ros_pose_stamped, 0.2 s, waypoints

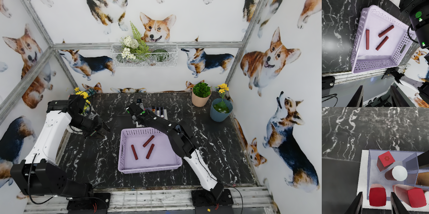R 467 66 74, 65 9 -75, 13 -99 0, 40. L 249 213 240, 5 -56 -83, 40 -75 53, 39. Camera -129 -44 889, 64 -2 -77, -3 -100 0
right_pose: {position: {x: 0.4675, y: 0.0662, z: 0.0737}, orientation: {x: -0.935, y: -0.063, z: -0.349, w: 0.022}}
right_gripper: {position: 0.0402}
left_pose: {position: {x: 0.2493, y: 0.2128, z: 0.2396}, orientation: {x: 0.934, y: 0.203, z: -0.035, w: 0.291}}
left_gripper: {position: 0.0388}

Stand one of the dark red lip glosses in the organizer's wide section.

right_pose: {position: {x: 0.4719, y: 0.0639, z: 0.0838}, orientation: {x: -0.932, y: -0.059, z: -0.357, w: 0.023}}
right_gripper: {position: 0.0403}
left_pose: {position: {x: 0.2494, y: 0.2126, z: 0.2395}, orientation: {x: 0.934, y: 0.203, z: -0.035, w: 0.291}}
left_gripper: {position: 0.0389}
